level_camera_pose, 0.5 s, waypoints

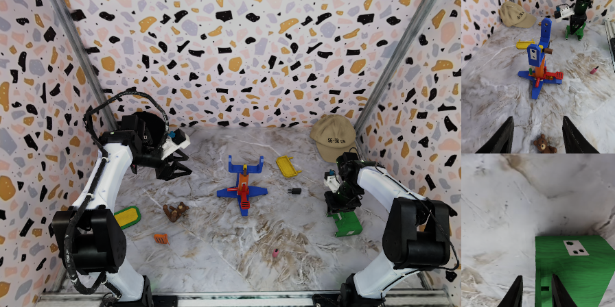R 387 802 428, 0 100 1, 99 0 14, 29. L -122 616 482, 80 55 23, 29 -3 -96, 52. Camera 867, 2 76 65, 100 -3 0
R597700357500600501599500514029 L469654370580555523529497404052

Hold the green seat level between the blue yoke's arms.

R597700357501600500599499514000 L470654370580555522528497404052
